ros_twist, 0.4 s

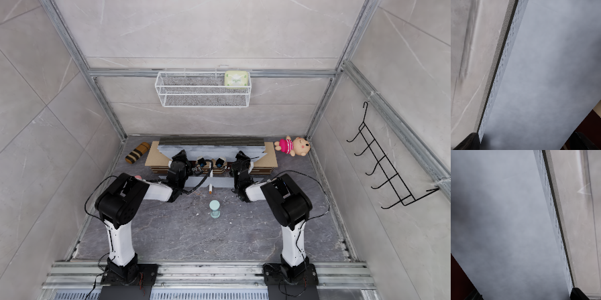R 481 -126 117, 97 -2 -24, 23 -31 92, 67. L 488 138 117, 98 -4 -22, -22 -33 -92, 69. Camera -125 -53 888, 65 -1 -76, 0 -100 0

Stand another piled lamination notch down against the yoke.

right_twist: {linear: {x: 0.003, y: 0.003, z: -0.006}, angular: {x: -0.02, y: 0.02, z: 0.00}}
right_gripper: {position: 0.065}
left_twist: {linear: {x: 0.003, y: -0.004, z: -0.005}, angular: {x: 0.03, y: 0.02, z: 0.00}}
left_gripper: {position: 0.067}
